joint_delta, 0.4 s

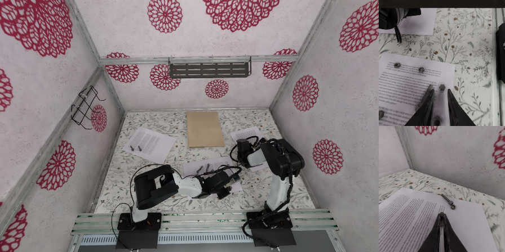R joints 13 114 38 32 66 41, 374 -375 49, 50 -83 -26, -86 -51 1, 7. L joints -71 110 52 14 0 -1, 153 -138 35, 25 -69 -68, -94 -34 0, 25. Camera -125 61 880, 63 0 -77, -1 -100 -1

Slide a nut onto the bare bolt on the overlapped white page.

R497502492521507496493 L499501498513504499501
